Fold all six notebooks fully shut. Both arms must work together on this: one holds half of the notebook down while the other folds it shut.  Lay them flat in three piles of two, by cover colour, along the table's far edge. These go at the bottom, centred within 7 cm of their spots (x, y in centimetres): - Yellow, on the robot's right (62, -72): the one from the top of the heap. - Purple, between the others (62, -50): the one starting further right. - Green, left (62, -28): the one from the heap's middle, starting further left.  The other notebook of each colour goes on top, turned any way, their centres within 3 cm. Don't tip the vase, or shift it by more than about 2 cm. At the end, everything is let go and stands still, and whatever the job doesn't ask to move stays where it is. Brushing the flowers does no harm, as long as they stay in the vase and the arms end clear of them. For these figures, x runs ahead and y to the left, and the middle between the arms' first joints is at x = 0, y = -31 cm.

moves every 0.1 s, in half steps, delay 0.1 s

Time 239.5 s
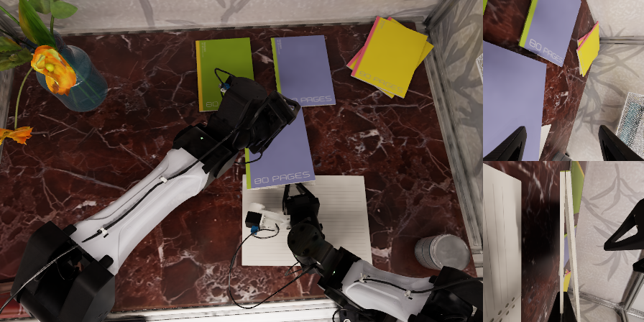C574 R529673290481530594490405528002 L520653317567557547546418533073

R489442509512492507499 L400442440504510498500
R485422519517488509499 L402478428498512506500
R480408533523486515499 L401502422493514514500
R481400549527486522499 L403516416491518521500
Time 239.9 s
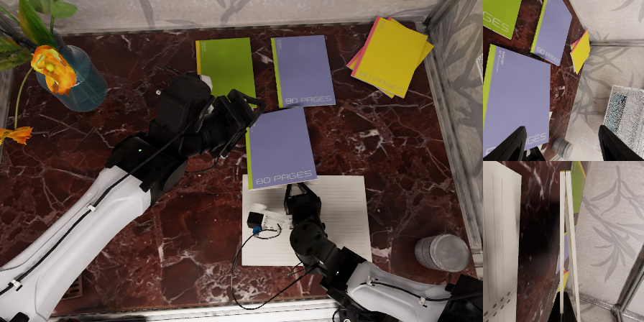C574 R530671291480531593484405528002 L502643308568557547547418531073

R482390561530486526499 L405522412492522528500
R483392577530486528499 L411532410492526534500
R483392587532484528499 L418542409492528540500
R486388601534484530499 L427558413489530545495
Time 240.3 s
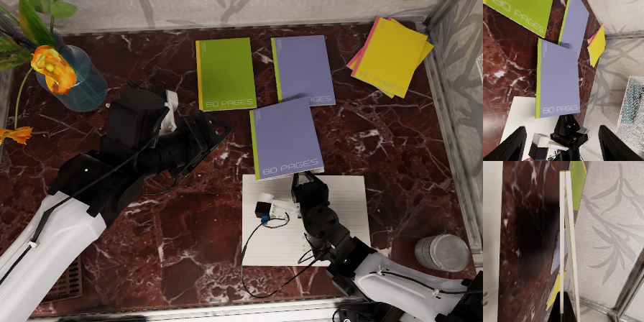C574 R535670299480532593482406529002 L486644297563567541561426528073

R485384609538484532499 L435568416487532549495
R493384616540486533499 L455584421483536551495
R497384618540486533499 L469592424481538553500
R501390618540488531499 L488590431483538551500
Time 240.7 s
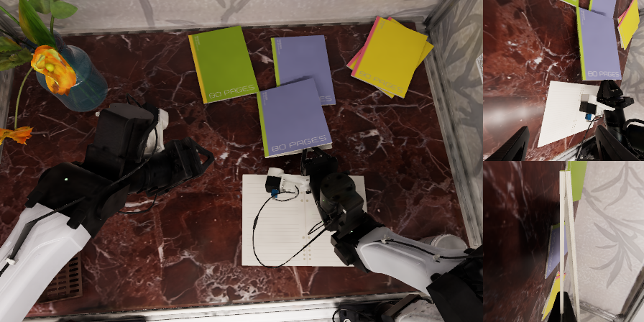C574 R540670313479532592485406530002 L478651287552581528579442520066

R503396618538488528499 L504590440483540549500
R501406612537488524499 L521590449481538543500
R492416622533488524499 L531586458483536541500
R477426613531486524499 L548578469484532535495
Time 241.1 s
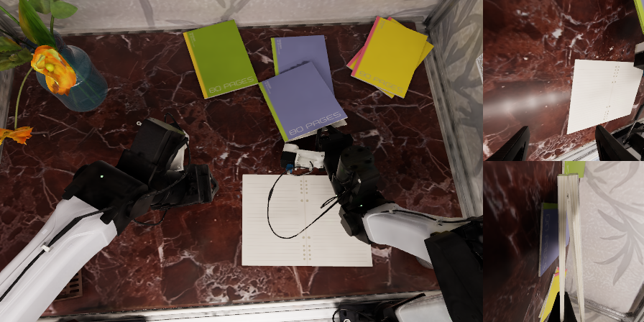C574 R549672328482532593488405530002 L482663278538592511592461507066

R484436587527486520499 L560576474486528531495
R490444565523490517499 L571574482486522525500
R496454558521492515499 L577574487487516521500
R499460544519496513499 L581568493487512513500
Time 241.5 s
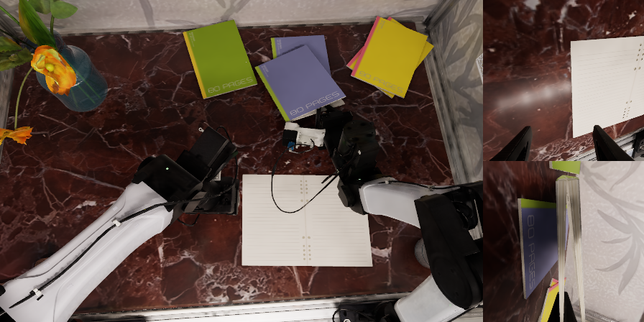C574 R549673337479530593491405529002 L494673275528596500596472494062

R504466534519500511499 L580564497488510507500
R502464524517500511499 L550544495490504505500
R501462522515500511499 L524528496492500505500
R499460520515500511499 L506516492494496504500
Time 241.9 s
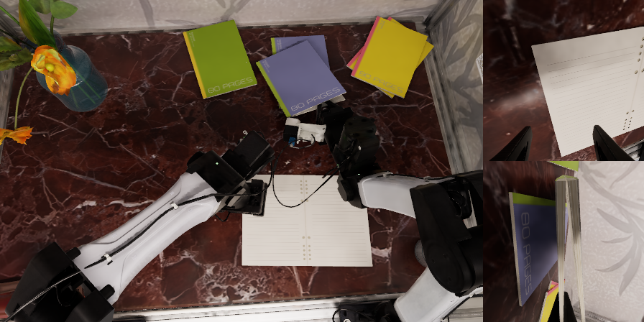C574 R549674339479529593491404527002 L504680275525597495596474488062

R497460520515500511499 L504512494494496504500
R499460520515500511499 L501516492494496504500
R499460520515500511499 L501516492494496506500
R497460518513498511499 L501516492494496504500
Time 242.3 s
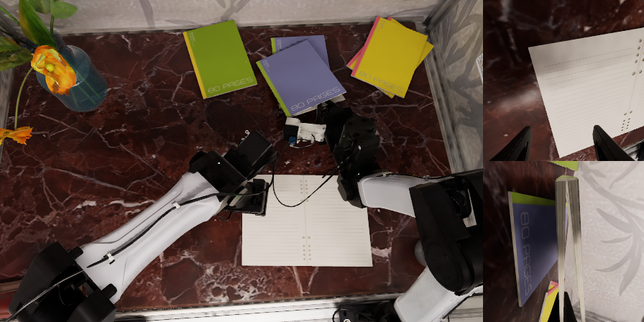C574 R549674339479528594492404527002 L504680276526597496596474490062

R497462514513498509499 L501514492496498504500
R495462512514498507499 L500506494
R493464512514500505499 L500502496
R493464512514500505499
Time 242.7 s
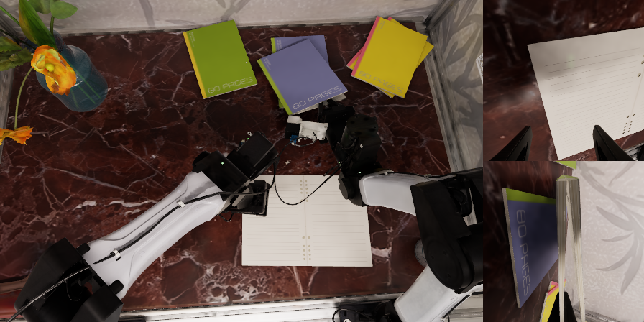C574 R550674340479528594494404527002 L504681275525597494596475491062

R493464510514500505499
R493466510514498503499
R496468508512498503499
R496472506510498501499
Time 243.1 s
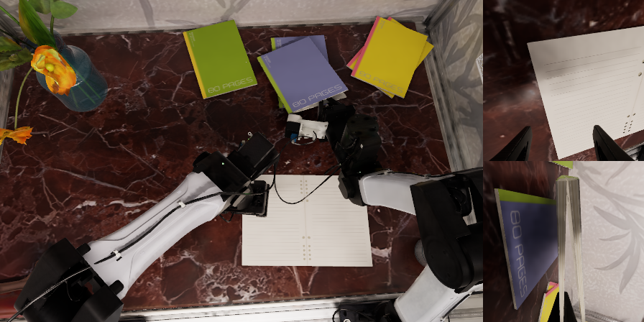C574 R550672341478525594495403524002 L504681275524597494596475491062

R496482504506498500499
R496488502
R496490500
R498492500
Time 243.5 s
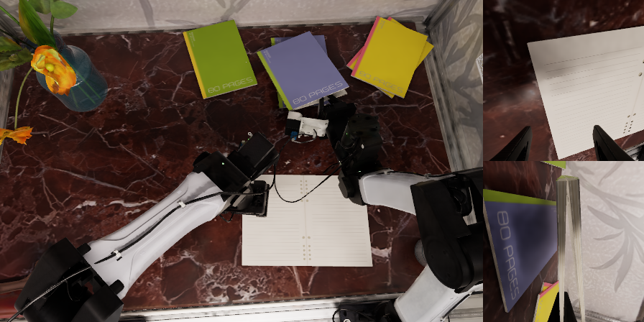C574 R550670341478523595496403522002 L504681275524597494596475491062

R498494500
R498494500
R498494500
R500494500
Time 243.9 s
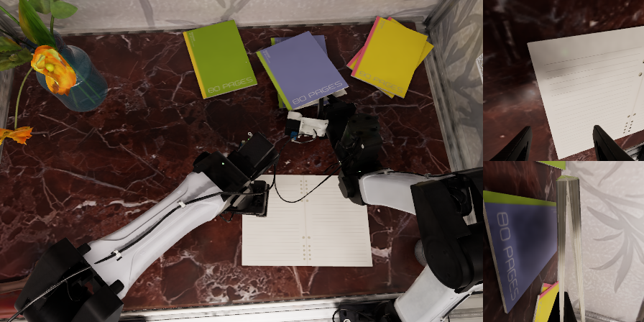C574 R549670341478523595495403522002 L504681275524597494596475491062

R500494500
R500494500
R500496500
hold
hold
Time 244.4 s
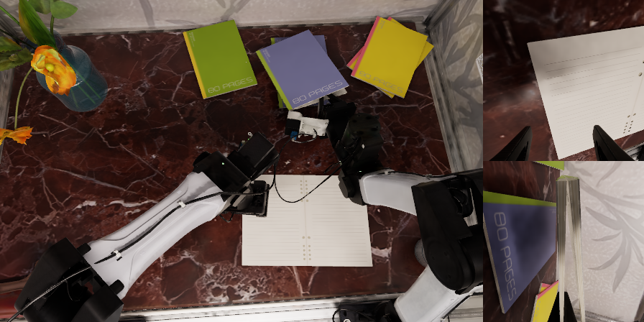C574 R549670341478522595495402522002 L504681275524597494596475491062

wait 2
R500506498496508500499
R500508496494514502499
R510508503496524502499
R516506507500530504499
R519506513504532504499
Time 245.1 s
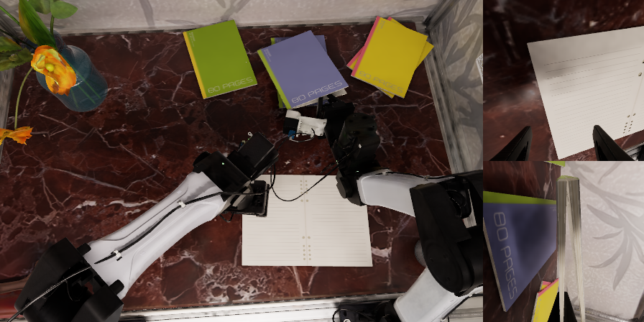C574 R549669342483522596496403522002 L504681275524597494596475491062

R521512515506532506499
R515526513504526506499
R509540509502520504499
R506552502500512504499
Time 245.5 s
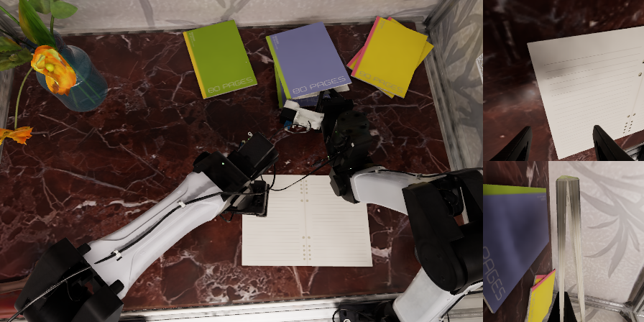C574 R550668344493519598499402519002 L504681275524597494596475491062

R502554498500506504499
R502568492496504502499
R503582486490502499499
R503590480468502500514
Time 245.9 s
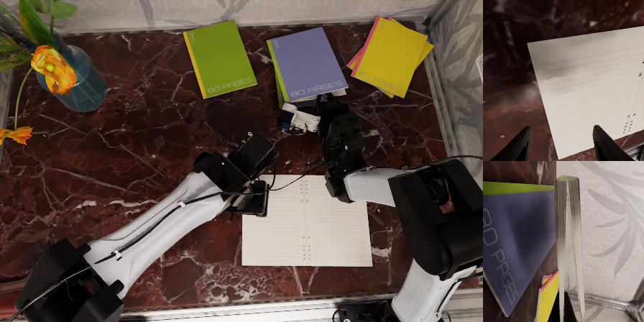C574 R550674344494520598499402520002 L504681275524597494596475491062

R504592472450500501506
R508586470442502500505
R514578469440502500500
R512564463442504500512
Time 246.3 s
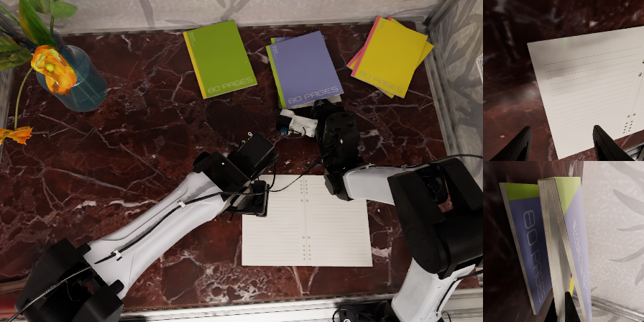C574 R550681343494536593498407536008 L504681275524597494596475491062

R515560457440504498511
R514550441442504498512
R508538430448504497507
R512528411454508499509
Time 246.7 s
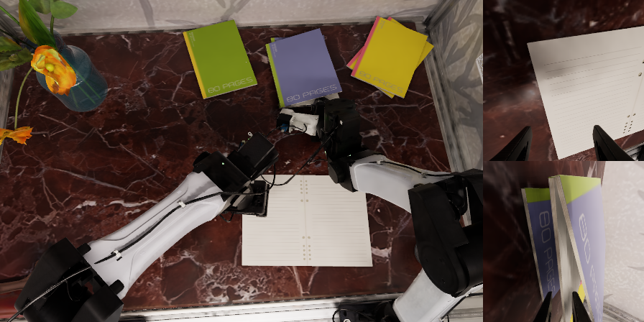C574 R550681339494553584499416554024 L504681275524597494596475491062

R514520399460512501506
R506514400463526518509
R496522402462536532506
R497538392453550551511
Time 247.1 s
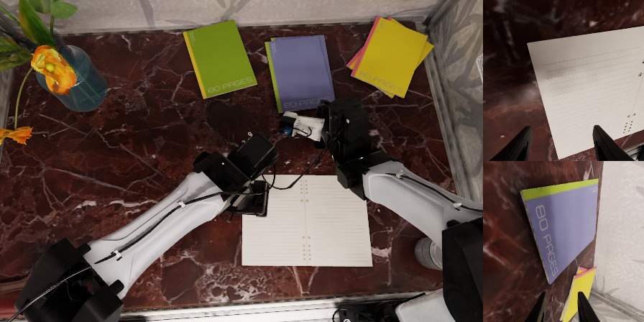C574 R548672331493559581511420559034 L504681275524597494596475491062

R502548376444558565509
R523550357439572574516
R534550344435582580512
R549558333433590582518
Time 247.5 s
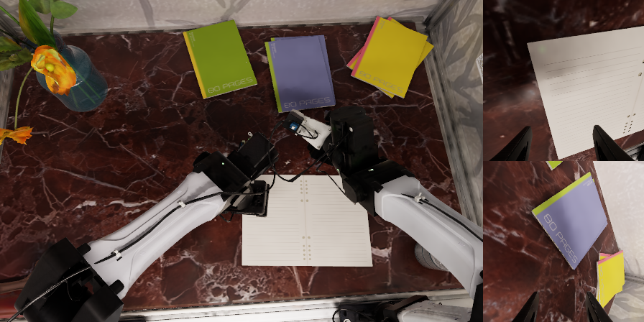C574 R548668317491567573554442560053 L504681275524597494596475491062

R557564327429594584513
R563572328429594578518
R567576332429592572512
R560578347436584562515 L500510498
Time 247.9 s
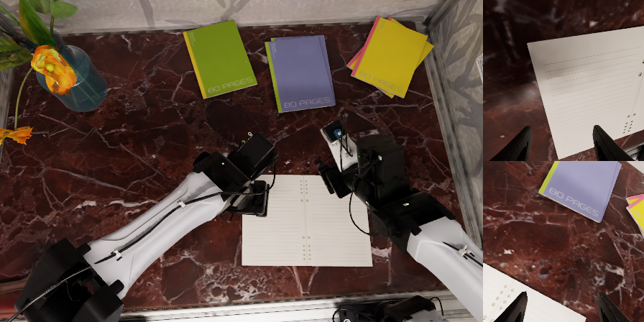C574 R555669296487577563592485537076 L504681275524597494596475491062

R555580361440576554510 L502520498
R547584391449560541511 L502530496
R541584414458548529506 L502540494498502500500
R530588438467528516500 L501540492
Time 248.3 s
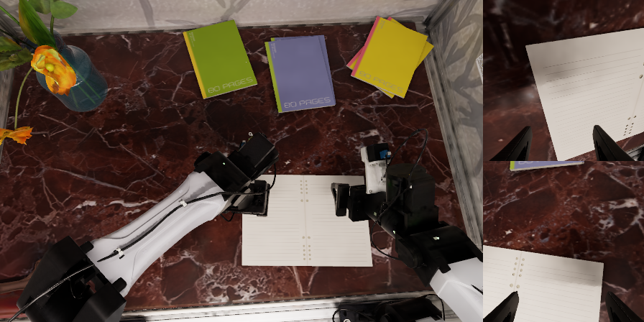C574 R563674283486582556599513506091 L505684275524597494596475491062

R521588453476514506500 L499536492
R512580465480506501500 L499528492
R508574470482504499500 L499524492
R508566470482504499500 L501522492
